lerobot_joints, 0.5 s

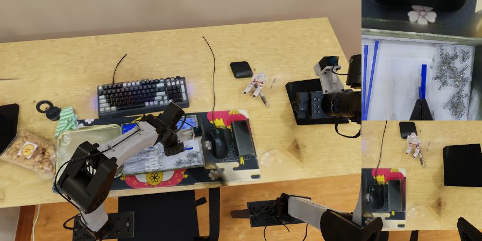R joints -12 76 97 -83 -5 -11, 276 -355 637, 47 -1 -88, 0 -100 1, 95. L joints -40 109 70 -38 18 40, 259 20 363, -5 -37 -93, -99 -12 10, 3. Camera 9 28 1214, 39 -2 -92, -7 -100 -1
{"right_j1.pos": -11.8, "right_j2.pos": 76.4, "right_j3.pos": 96.9, "right_j4.pos": -82.9, "right_j5.pos": -4.7, "right_j6.pos": -10.7, "right_grip.pos": 100, "left_j1.pos": -40.4, "left_j2.pos": 109.3, "left_j3.pos": 69.9, "left_j4.pos": -38.1, "left_j5.pos": 18.2, "left_j6.pos": 39.6, "left_grip.pos": 3}

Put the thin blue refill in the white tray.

{"right_j1.pos": -11.8, "right_j2.pos": 76.4, "right_j3.pos": 96.9, "right_j4.pos": -82.9, "right_j5.pos": -4.7, "right_j6.pos": -10.7, "right_grip.pos": 100, "left_j1.pos": -39.0, "left_j2.pos": 112.5, "left_j3.pos": 71.6, "left_j4.pos": -33.5, "left_j5.pos": 21.5, "left_j6.pos": 44.1, "left_grip.pos": 0}
